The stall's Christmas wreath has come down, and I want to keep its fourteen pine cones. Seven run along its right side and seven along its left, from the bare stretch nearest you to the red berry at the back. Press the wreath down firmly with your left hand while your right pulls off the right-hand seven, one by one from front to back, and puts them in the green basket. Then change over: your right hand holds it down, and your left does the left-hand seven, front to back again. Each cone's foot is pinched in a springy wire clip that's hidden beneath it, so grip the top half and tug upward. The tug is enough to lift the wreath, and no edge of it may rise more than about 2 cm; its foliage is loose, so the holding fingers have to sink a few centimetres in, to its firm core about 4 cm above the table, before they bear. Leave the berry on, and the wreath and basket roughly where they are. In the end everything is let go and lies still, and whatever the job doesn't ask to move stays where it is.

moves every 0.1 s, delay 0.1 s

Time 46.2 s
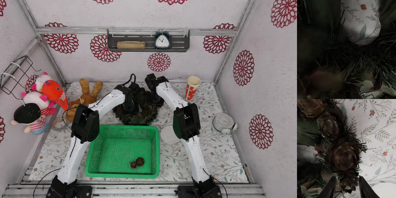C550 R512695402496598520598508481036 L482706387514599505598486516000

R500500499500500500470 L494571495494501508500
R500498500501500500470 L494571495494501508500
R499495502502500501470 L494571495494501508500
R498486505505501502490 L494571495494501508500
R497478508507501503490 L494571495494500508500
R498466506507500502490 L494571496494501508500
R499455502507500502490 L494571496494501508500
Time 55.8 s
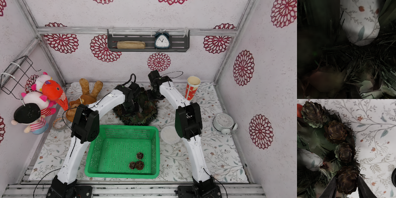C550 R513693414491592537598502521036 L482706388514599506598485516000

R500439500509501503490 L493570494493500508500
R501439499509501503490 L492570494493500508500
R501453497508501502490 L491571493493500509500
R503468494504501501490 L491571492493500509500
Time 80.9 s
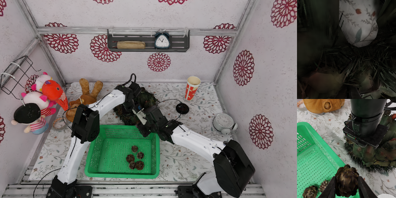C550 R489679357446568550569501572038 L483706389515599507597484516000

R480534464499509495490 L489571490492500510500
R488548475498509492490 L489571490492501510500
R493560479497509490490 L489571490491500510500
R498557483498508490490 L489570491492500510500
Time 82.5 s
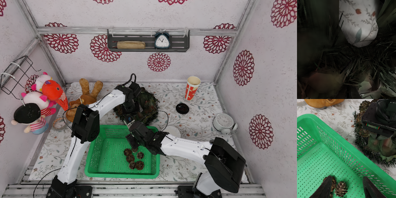C550 R483683352452568556576500565054 L483706389515599507597484516000

R551478552502496498500 L489571490492500510500
R552496556499494496500 L489571490491500510500
R549506556498493496500 L490570491492501509500
R535512560497491497500 L489571490492500510500
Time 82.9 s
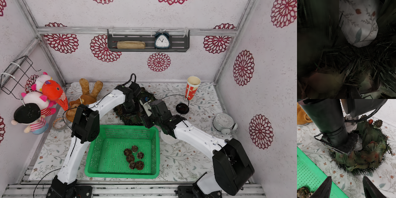C550 R501674374454564561580500561054 L483706389515599507597484516000

R524513563497491498500 L489571490491500510500
R506510568498491499500 L489570490492500510500
R494508571499492499500 L489571490492500510500
R481508570499494499505 L489571490491500510500
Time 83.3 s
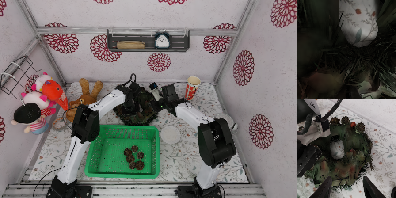C550 R509679400453566558578501562054 L483706389515599507597484516000

R475509568498495499505 L489570491492500510500
R476512561497497498500 L489571490492500510500
R478516555495498498500 L489571490491500510500
R482526537494498497500 L489571490492500510500
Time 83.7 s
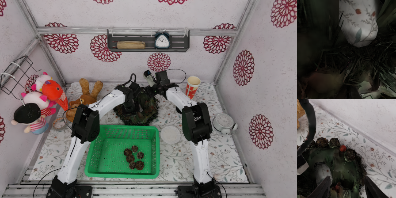C550 R500680427450564559576500565059 L483706389515599507597484516000

R484536524494499497500 L489571490492500510500
R487543510493499497500 L489571490491500510500
R486542508494499497500 L489570491492500509500
R490528503495499497500 L489571490491500510500
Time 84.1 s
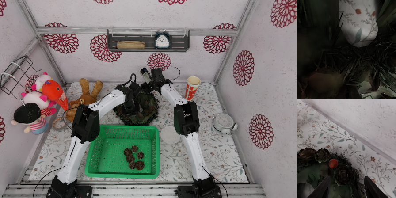C550 R495690439450565557576501565059 L483706389515599507597484516000

R495514499497500498500 L489571490491500510500
R500504495497500498500 L489570490492500510500
R502499496 L489571490491500510500
R502499496 L489571490491500510500
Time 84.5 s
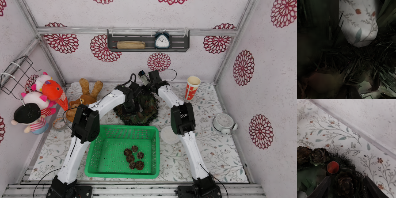C550 R493695440450567555575502566059 L483706389515599507597484516000

R502499496 L489571490491500510500
R502500497 L489571490492500510500
R502499498 L489571490492500510500
R501497499 L489571490491500510500
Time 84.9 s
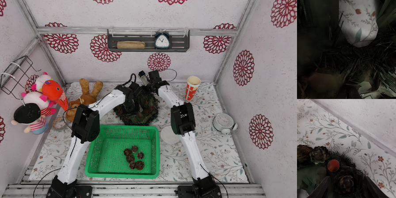C550 R493696439451568554575502566059 L483706389515599507597484516000

R500496500 L489570490492500509500
R500495501 L489571490492500510500
R500495501 L489571490492501510500
R499496500 L489570491492500510500
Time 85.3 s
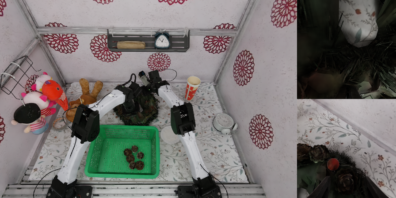C550 R493696439452569554576502565059 L483706389516599508597483516000

R499497500 L489570490492500510500
R500497500 L489571490491500510500
R500497500 L489571490491500510500
R499497500 L489571489491500510500
R499497500 L489571490491500510500
R499498500 L489571489491500510500
R500498500 L489571490491500510500
R500498500 L489571490491500510500
R500498500 L489571489491500510500
R500498500 L489571489491500510500
R500498500 L489571489491500510500
R500497500 L489571489491500510500
R500497500 L489571489491500510500
R500497501 L489571489491500510500
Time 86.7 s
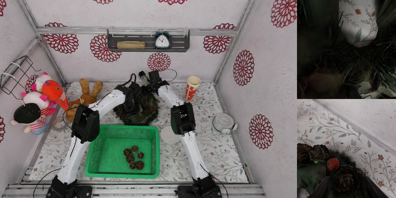C550 R493696439452569554576502565059 L483706389515599507597483516000

R500498501 L489571489491500510500
R500499501 L489571489491500510500
L489571489491500510500
R498497500501500500460 L489571489491500510500
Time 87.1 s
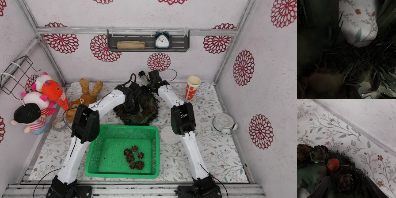C550 R493696439452569554576502565059 L483706389516599507597483516000

R497495500501500500460 L489571489491500510500
R497495500501500500460 L489571489491500510500
R499495502501501500469 L488571489491500510500
R500492502501501501469 L488571489491500510500
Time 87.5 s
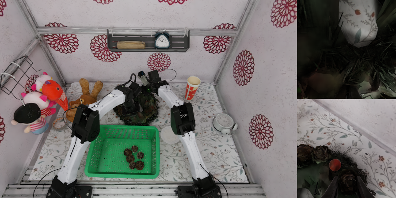C550 R493695438451569554575502566032 L483706389516598508597483516000

R500489503502501501469 L488571489491500510500
R498471506508500503490 L488571489491500510500
R496453509514500506490 L488571489491500510500
R497433507514499506490 L488571489491500510500
R497415506514499507490 L488571488491500510500
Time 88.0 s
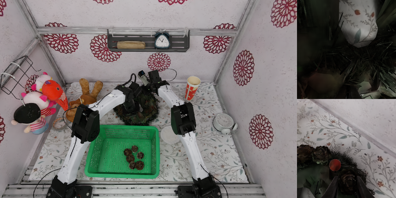C550 R493694438451568555576501565032 L484706389516598508597483516000

R497410504513499507490 L488571488491500510500
R498415500511499506490 L488571489491500510500
R500453495504499503490 L488570489491500510500
R502494495497499500490 L488570489491500510500
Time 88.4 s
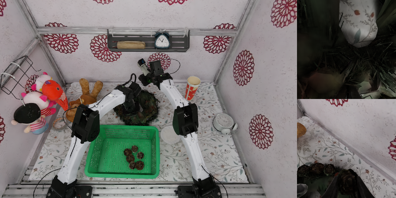C550 R491667441447554565575495565032 L484706389516598508597483516000

R502521495493499498490 L488571489491500510500
R502526496492499498490 L488571489491500510500
R501523498494499499490 L488571488491500510500
R501521498494499499490 L488571488491500510500
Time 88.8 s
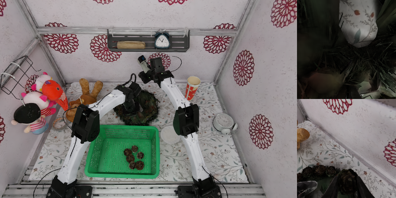C550 R492664440447554565575495566032 L484706389516598508597483516000

R500520499495499499490 L488570489491500510500
R499517499496499499490 L488570489491500510500
R499515501497500499490 L488570489491500510500
R500514502 L488571488491500510500
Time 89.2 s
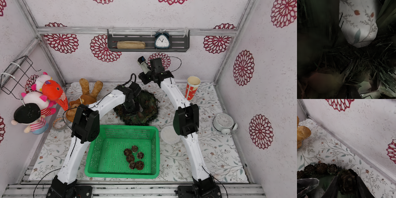C550 R491665439446556563575497567032 L484706389516598508597483516000

R500511502 L488571488491500510500
R500504501 L488571489491500510500
R500498501 L488570489491500510500
R500495501 L488570489491500510500
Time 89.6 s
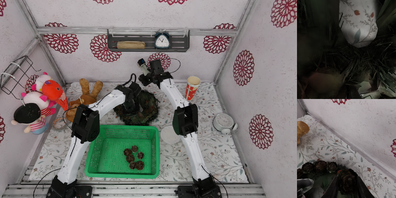C550 R491670439447558561575498567032 L484706389516598508597483516000

R500495501 L488571489491500510500
R500495501 L488571488491500510500
R501495501 L488571488491500510500
R501495501 L488570489491500510500
R500495501 L488570489491500510500
R500495501 L488570489491500510500
R500495501 L488571488491500510500
R500496501 L488571488491500510500
R500497500 L488571489491500510500
R501498500 L488570489491500510500
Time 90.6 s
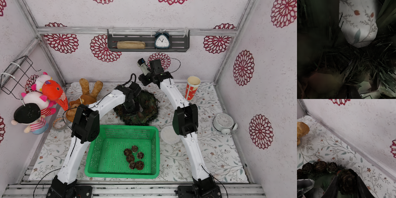C550 R491669439447558562575498567032 L484706389516598508597483516000

R501498500 L488570489491500510500
R507499488500503501490 L488571488491500510500
R513500474499506501490 L488571488491500510500
R524496453497512502490 L488570489491500510500
R530476445502516505490 L488570489491500510500
R532465440505519507490 L488570489491500510500
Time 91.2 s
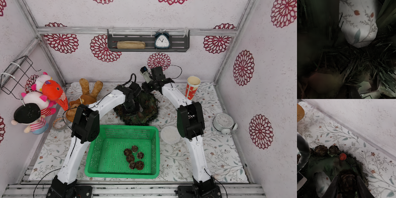C550 R498679427453567558579502561032 L484706389516598508597483516000

R530465438506521508490 L487571488491500510500
R523475436504523508490 L487571488491500510500
R519487433500525507490 L488570489491500510500
R507494430498526506490 L488570489491500510500
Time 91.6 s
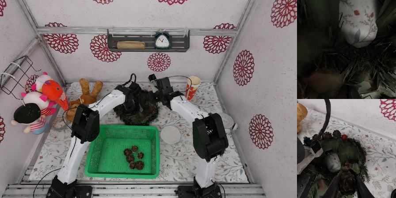C550 R507673404462564566589505546032 L484706389516598508597483516000

R500497429497527506490 L488570489491500510500
R486499430496528506490 L487571488490500510500
R480504432494529505490 L487571488490500510500
R474508436493530504490 L490559490491500509500
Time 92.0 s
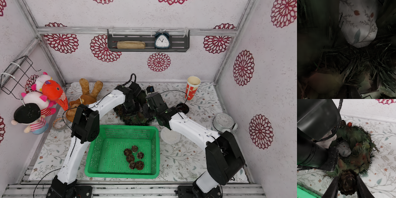C550 R500670380471564571595511529032 L484706389516598508597483516000

R474512439492531502490 L492547492492500508500
R476518448493531500490 L494534494494500507500
R478529454493530499490 L496522496495500506500
R493550464493525493490 L498509498496500505500
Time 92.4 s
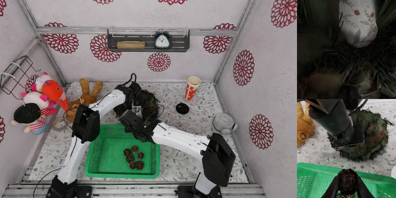C550 R482672359481568570598518510032 L484706389515599507597484516000

R502561472493519489490 L499496499497500504500
R509566482495513487490 L498479499500500502500
R509565489496509488490 L498462499503500500500
R508558491497506489490 L496446499506500498500
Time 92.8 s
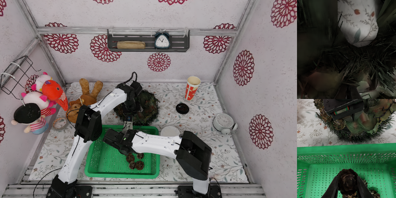C550 R477691349496576565599510495032 L484705389514599505598486516000

R507553492498505490490 L494433499508500496500
R507535494500503493524 L490435497508496495514
R509519497501503495524 L488439496507491493507
R511505499502502496521 L488451495502481491513
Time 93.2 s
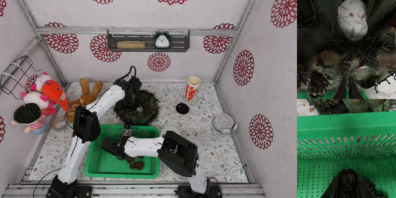C550 R476705347503578562600503492043 L484694389516598508597483516006

R511501500502502496500 L486466495496472490507
R513485502501502495500 L483477496492466489517
R514470505501502495500 L482482494489462489511
R516444512502502495500 L482479493490461488517
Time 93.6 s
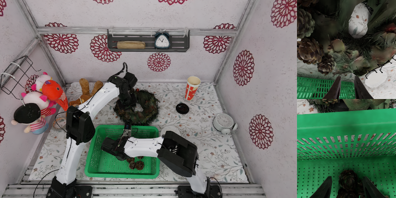C550 R476705347503578562600504491054 L481688386520598508589479540024

R518424518502501496500 L485474495492460486512
R527427531495501500500 L485472495493460486518
R535442540486500503500 L486472498494460485512
R543474549475498507500 L486474499494460486517
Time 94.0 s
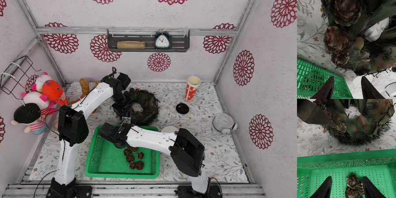C550 R476684355499578563599511489054 L476686383526597504565480573046

R542496553468495511500 L486476498494460486512
R537509553464492515493 L491478501497471489507
R528515552462490518493 L496479503500482492500
R518521539464488517494 L499480505503490494500
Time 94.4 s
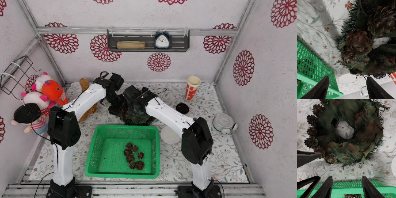C550 R491675381487589544595525480050 L472684382532595506535483592061

R513523523466488515500 L499483504503495496500
R506518497474488509500 L498484502503497497500
R499512481481490505500 L497483502504498497500
R497509472486492501500 L497484502504498497500
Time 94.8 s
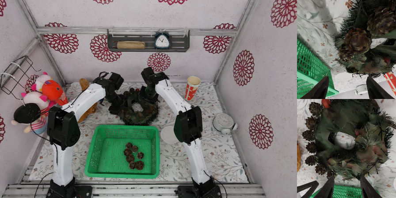C550 R497679397471593523591534477046 L473683382534594507530482594061

R498506478490495500500 L497488502503499498500
R500506484493496499500 L498496501
R501506487494497499500 L500503500
R501506491495498499500 L501505500
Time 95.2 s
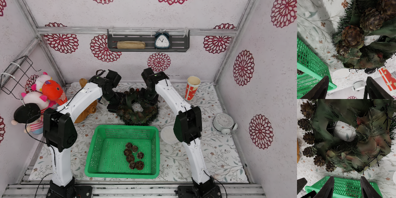C550 R496679393469594515592534479046 L472678383536593511528478593061

R501505494497499499500 L500504500
R500504497 L500504500
R500503499 L500504500
R500503500 L500504500
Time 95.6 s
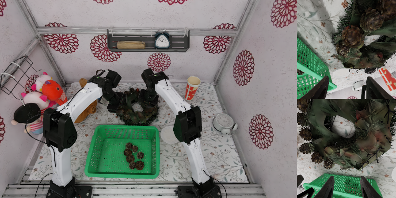C550 R496680391469594512592533479046 L472678383536593511528478593061

R501503500 L500504500
R501503501 L500504500
R501503501 L500504500
R501503500 L500504500
R501502501 L501504500
L500504500
R500499502 L500503500
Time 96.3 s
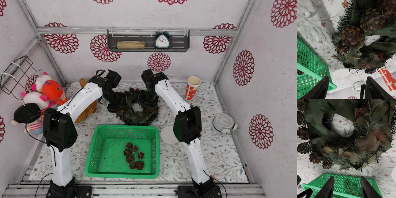C550 R496681390469595511592532479046 L472679383536593511528478594061

R500498502
R500498502
R500499502
R500499502
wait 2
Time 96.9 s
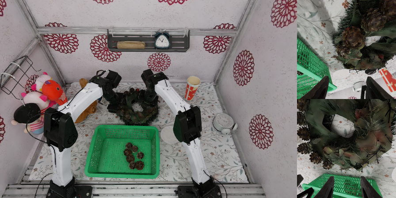C550 R496681391469594511592533479046 L472679383536593511528479594061

hold
R492508501499500499460
R483517502498500499460
R476528503496501498474
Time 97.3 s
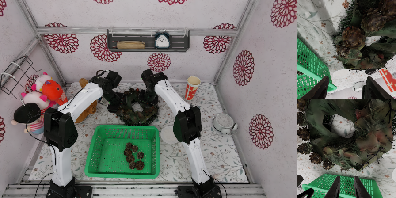C550 R495682391469594511592533479015 L472679383535593511528479594061

R473535502495501498500
R480535502494502496500
R488532501494502496500
R497524501496502496500
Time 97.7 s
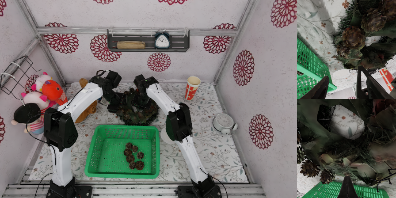C550 R487694392471596505593529479000 L472679383535593510528479594061

R502520497497502497500
R503516497498502498500
R502517498
R500511501
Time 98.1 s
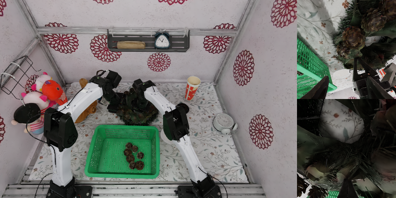C550 R487703391475597501594525477000 L472679383535593510528479594061

R499509502
R499508502
R499508502
R501511501501501499500
